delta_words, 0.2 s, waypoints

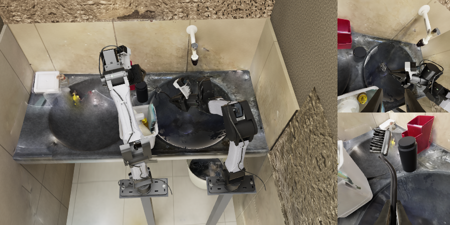R 14 1160 812, -88 38 27, 38 25 89, 8. L -115 920 769, 42 63 65, 86 -50 -7, 33. Camera 1290, 0 84 54, 100 0 0

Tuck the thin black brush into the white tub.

R left 20 up 61 near 5 tipaway 4 ccw 2 tipleft 10 close 7 L right 0 tipaway 0 open 1
